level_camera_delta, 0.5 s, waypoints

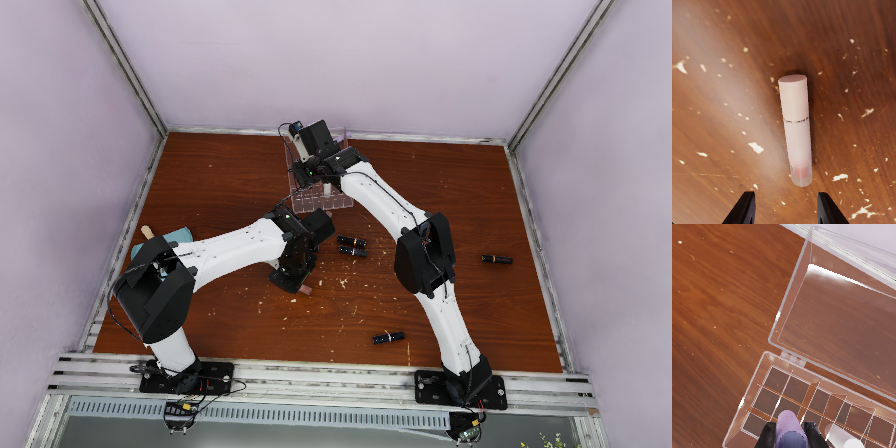R -72 753 610, -39 73 56, 83 1 56, 15. L -84 835 326, -1 100 -2, 52 2 85, 37. Camera 898, 1 86 51, 100 -2 0

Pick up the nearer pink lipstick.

R500511501500501500496 L494513512501489500501
